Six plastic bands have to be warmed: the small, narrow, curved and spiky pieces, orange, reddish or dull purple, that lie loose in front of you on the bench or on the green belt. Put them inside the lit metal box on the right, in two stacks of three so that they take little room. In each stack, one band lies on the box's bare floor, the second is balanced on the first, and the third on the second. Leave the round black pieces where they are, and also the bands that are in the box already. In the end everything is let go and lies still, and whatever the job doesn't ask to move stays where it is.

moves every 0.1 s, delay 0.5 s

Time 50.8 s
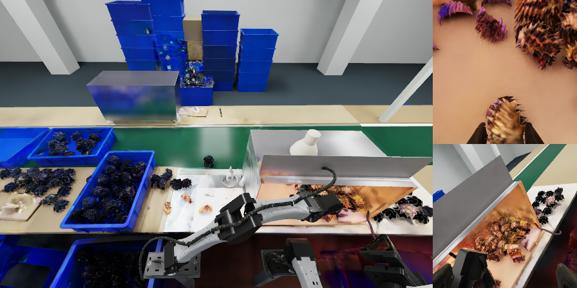C545 R607609275566517573561544435093 L593680339520577560594502466037

L498502499
L498502499
L498502499
L498501499
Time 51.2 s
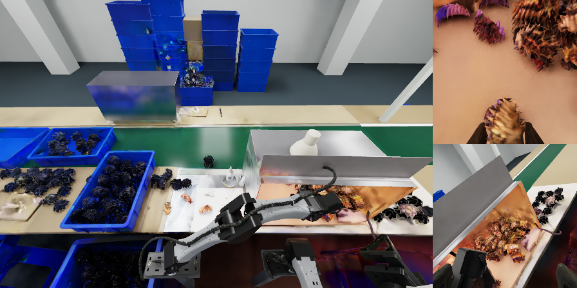C545 R607609275566517573561544435093 L595679340521577560594501465037

hold
hold
hold
hold
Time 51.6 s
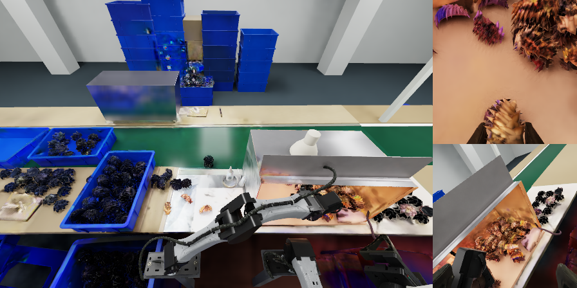C545 R607609275566517573561544435093 L594680340521578559594501465037

L499502500
L498505500
L498507500
L499508500
L501504500
L502503501
L501504500
L501503500
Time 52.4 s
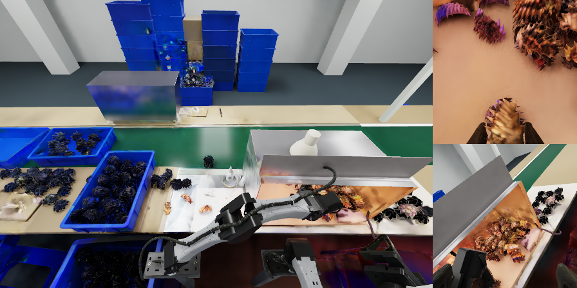C545 R607609275566517573561544435093 L593681339520578559594503465037

L502500501
L502499501
L502499500
hold
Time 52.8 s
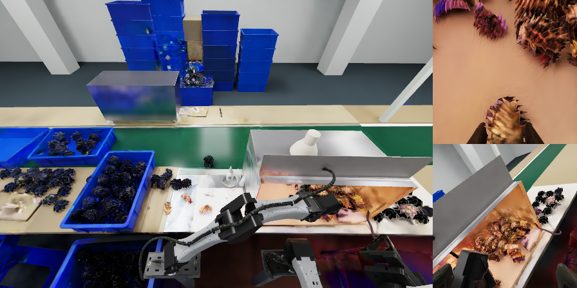C545 R607609275566517573561544435093 L593683339519578559594503465037

hold
hold
hold
hold
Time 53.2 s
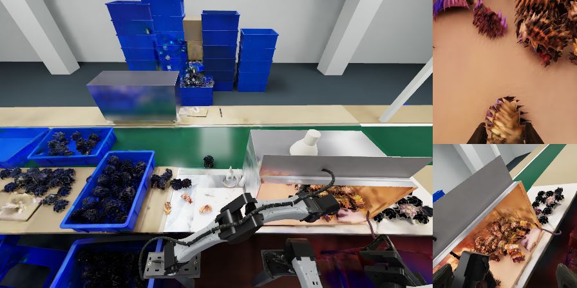C545 R607609275566517573561544435093 L593683340520578559594503465037

L499499499
hold
hold
L499499499
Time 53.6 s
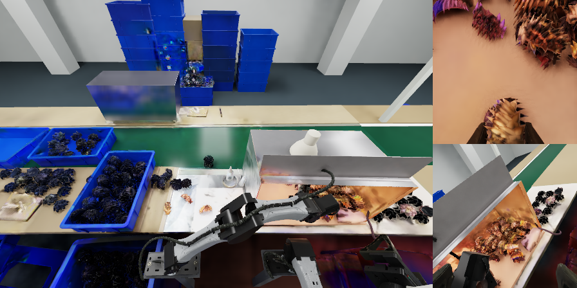C545 R607609275566517573561544435093 L594683340521577560594502465037

hold
L499499499499500500524
L499499499499500500524
L499498499500500500520
L500495502
L501494502
L501494502
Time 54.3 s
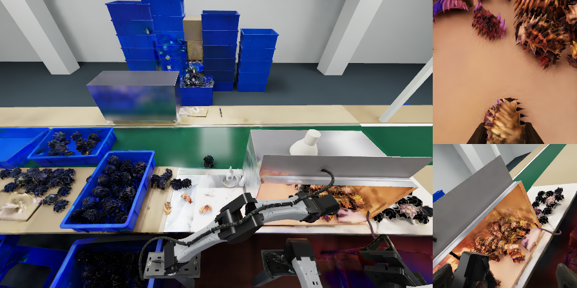C545 R607609275566517573561544435093 L594684339521578559594502465049

L501494503
L501494503
L501494503
L501494502
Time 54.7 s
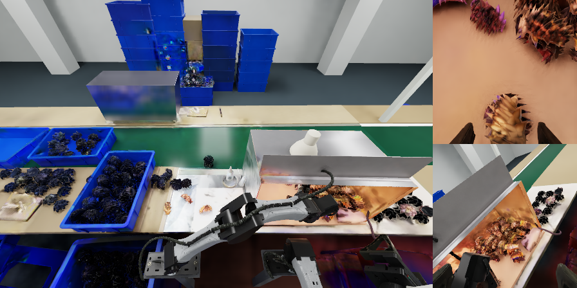C545 R607609275566517573561544435093 L593685339520579558593502465059

L501495502
L501497502
L501499502
hold
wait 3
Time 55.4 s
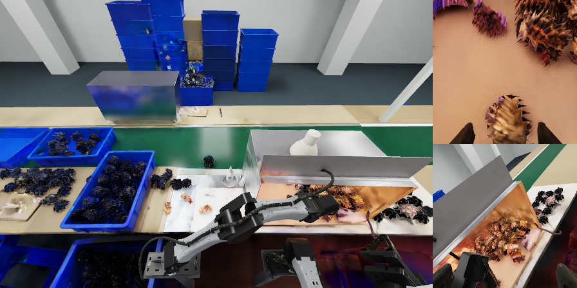C545 R607609275566517573561544435093 L593683339520578559594502465059

hold
L499487495
L497474490
L493469479501499500500
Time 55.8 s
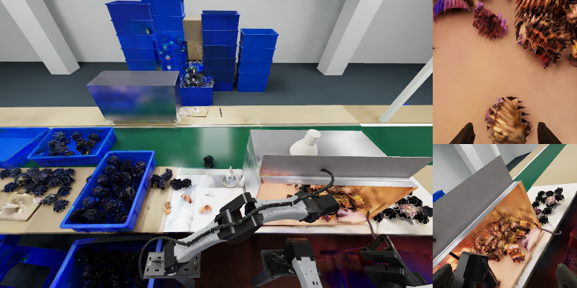C545 R607609275566517573561544435093 L593683340521578560594502465059

L491466468502498498500
L485476459504497498500
L478491457505495499500
L469503464505491501500
L466504471506487500500
L462496479506483499500
L457488483505480499500
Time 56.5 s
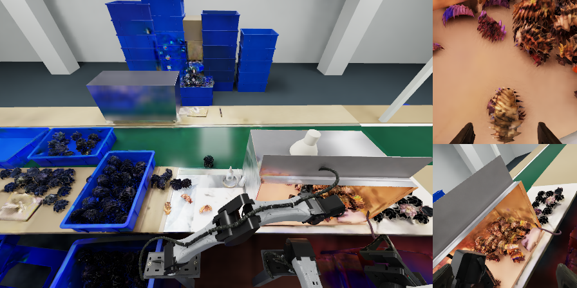C545 R607609275566517573561544435093 L592673332523575562594499466059

L454483488504478500500
L449484491503478502500
L446488491503479504500
L445489490503481504500
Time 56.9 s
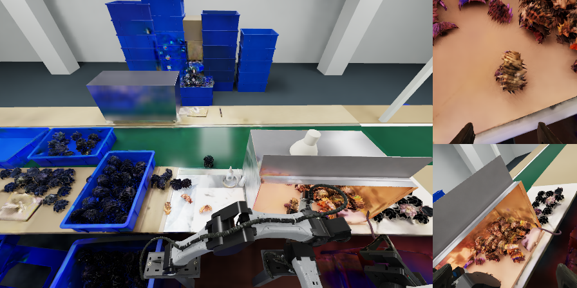C545 R607609275566517573561544435093 L584673320518572567596501473059

L443492488503483505500
L442495487502485505500
L443499488502488506500
L444501489501491506500
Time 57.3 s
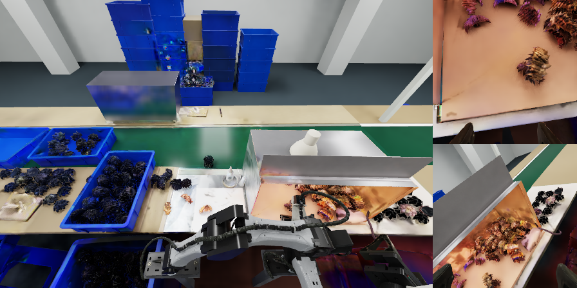C545 R607609275566517573561544435093 L573668317507570571600497493059

L445502491501493505500
L446503493500495505500
L447505495499496505500
L450507496498497504500
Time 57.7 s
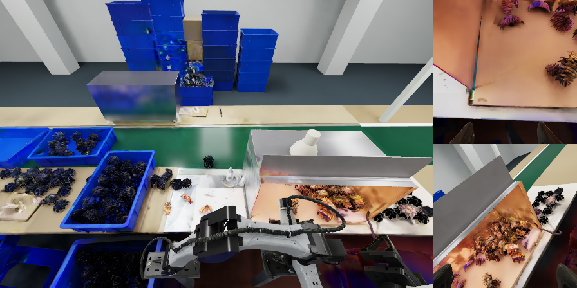C545 R607609275566517573561544435093 L559665313497569572600497507059

L452510497497498504500
L453512497496499503500
L454513499494500504500
L454513500493500504500
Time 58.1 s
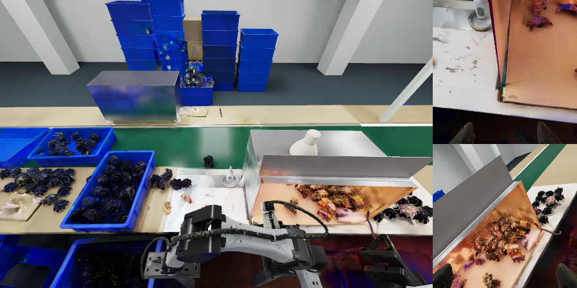C545 R607609275566517573561544435093 L543665311492568573599498513059

L454514502493499504500
L453515503492499505500
L454516504492500506500
L455516504492501506500
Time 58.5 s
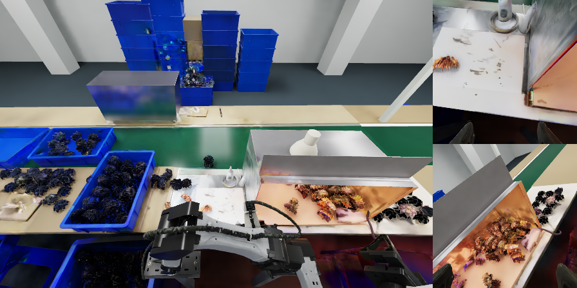C545 R607609275566517573561544435093 L528666311492569572599497514059

L455516504491501506500
L456516504491501506500
L456516504491502507500
L456516504491503507500
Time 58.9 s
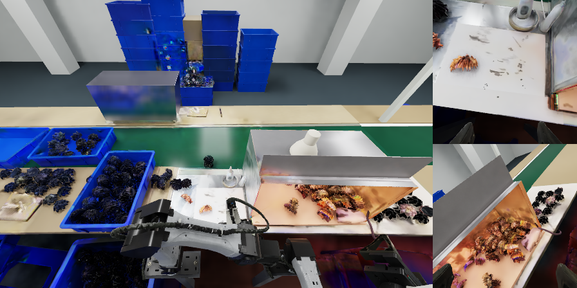C545 R607609275566517573561544435093 L514668313493572569599495516059

L456516504490504508500
L457516504490504507500
L458517503489505508500
L459518502489506508500
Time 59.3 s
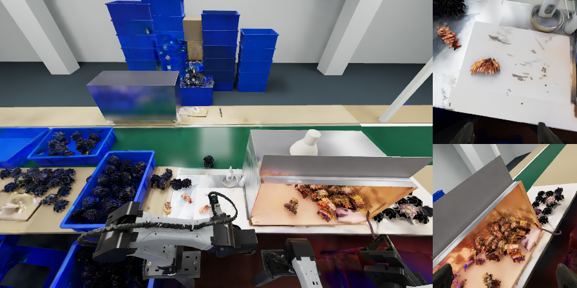C545 R607609275566517573561544435093 L501671317493576565598493518059

L460518502488508508500
L463517502488509507500
L465517502488511506500
L469518502487513505500
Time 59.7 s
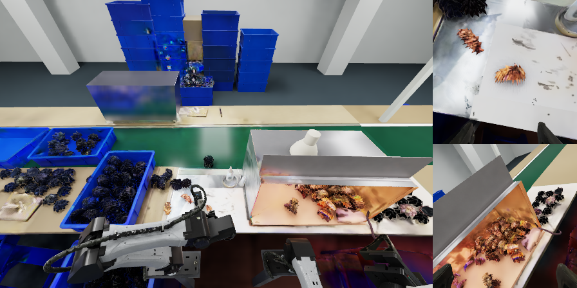C545 R607609275566517573561544435093 L484674321492579561597493522059

L473518503487515503500
L477516505488517501500
L483514508490519499500
L489512510492520497500
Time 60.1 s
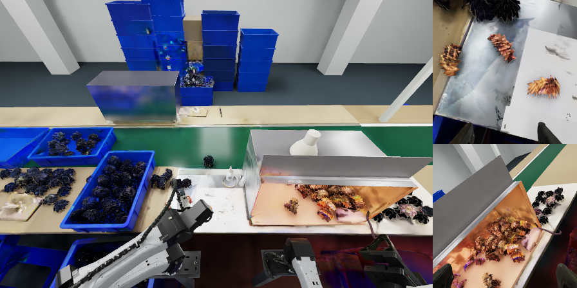C545 R607609275566517573561544435093 L470676323487581557596495528059

L495511512494520496500
L503508510496518496500
L504505510498515496500
L503504510499512496500
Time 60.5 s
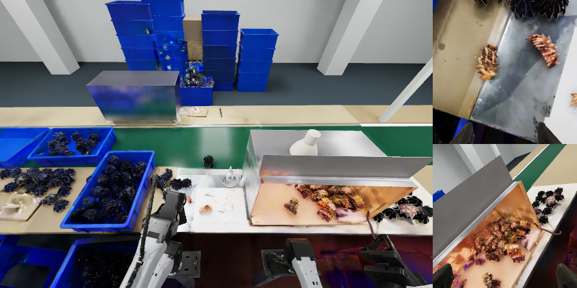C545 R607609275566517573561544435093 L453680323482586547594502533059

L499505509499508496500
L499504509499507496500
L500502509500507496500
L500502509500506495500
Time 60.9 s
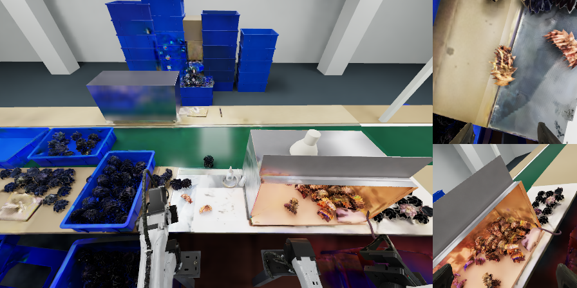C545 R607609275566517573561544435093 L451682325486589544597503523059

L499501509500506495500
L500500509501506496500
L502498510502506496500
L505496510503505496500
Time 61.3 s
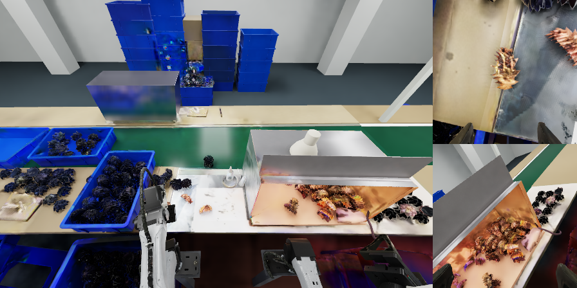C545 R607609275566517573561544435093 L448684325487590542598504521059

L506496509502504496500
L506497508502504496500
L506497508502504496500
L506497508502503496500
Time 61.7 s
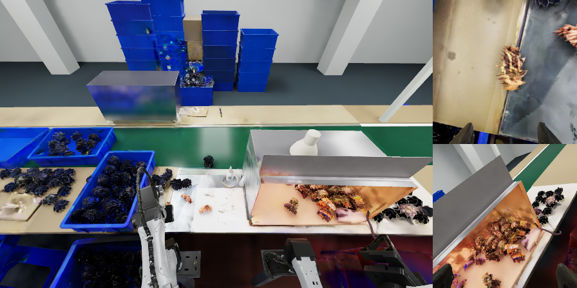C545 R607609275566517573561544435093 L445685326489591541598504520059

L505496507502503496500
L503496506502502498500
L502496504
L501499501
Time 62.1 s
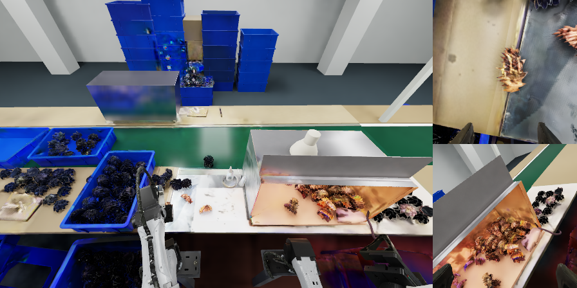C545 R607609275566517573561544435093 L446685326489591541598503519059

hold
hold
hold
L499509505499498500506
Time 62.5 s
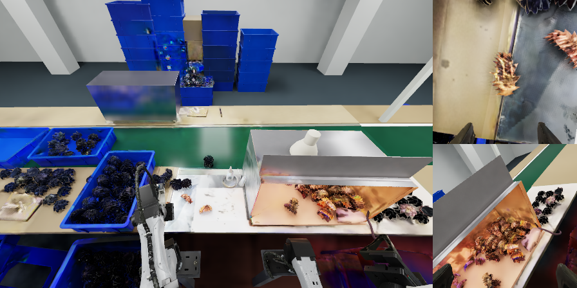C545 R607609275566517573561544435093 L447684328493590543599500516059

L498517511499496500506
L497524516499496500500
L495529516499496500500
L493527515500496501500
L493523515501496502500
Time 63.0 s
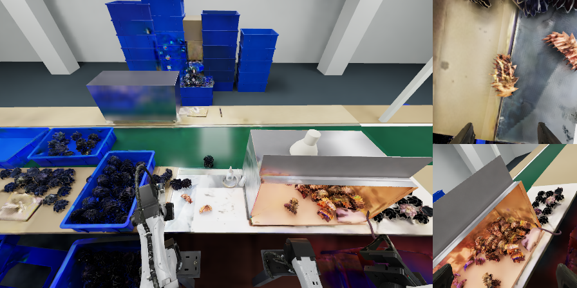C545 R607609275566517573561544435093 L447684328493590543599500516062

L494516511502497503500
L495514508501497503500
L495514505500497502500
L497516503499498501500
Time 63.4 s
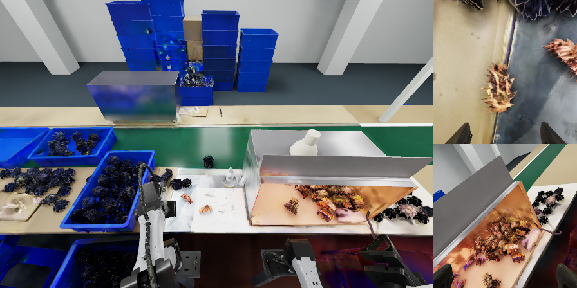C545 R607609275566517573561544435093 L447691333496591540598497517065

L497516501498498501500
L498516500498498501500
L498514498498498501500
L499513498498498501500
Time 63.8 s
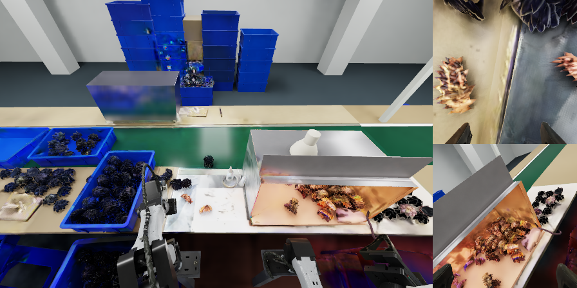C545 R607609275566517573561544435093 L446694338494590543598498518065

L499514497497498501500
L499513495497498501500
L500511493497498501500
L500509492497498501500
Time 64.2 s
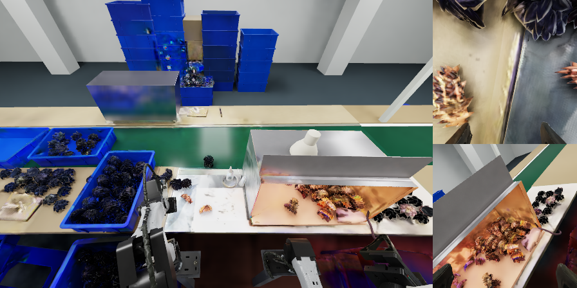C545 R607609275566517573561544435093 L445696340494590544598498518065

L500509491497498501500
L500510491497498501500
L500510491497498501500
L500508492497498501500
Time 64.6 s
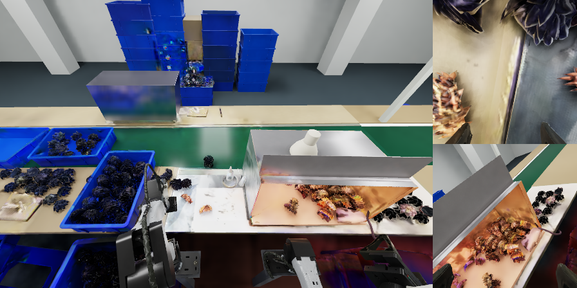C545 R607609275566517573561544435093 L445697342494590544598498517065

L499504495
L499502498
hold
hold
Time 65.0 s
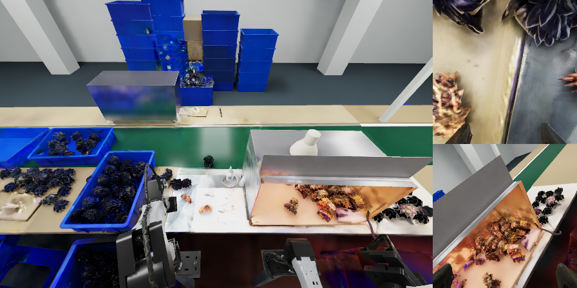C545 R607609275566517573561544435093 L445699341494590543598498518065

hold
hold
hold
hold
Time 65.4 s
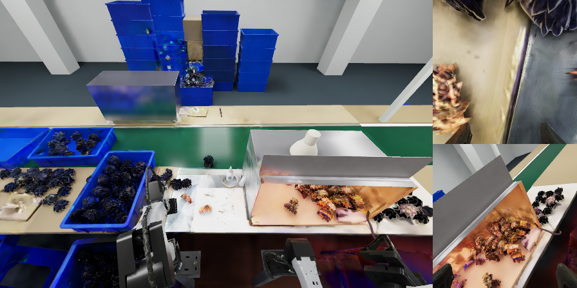C545 R607609275566517573561544435093 L445699340492590542598499519065

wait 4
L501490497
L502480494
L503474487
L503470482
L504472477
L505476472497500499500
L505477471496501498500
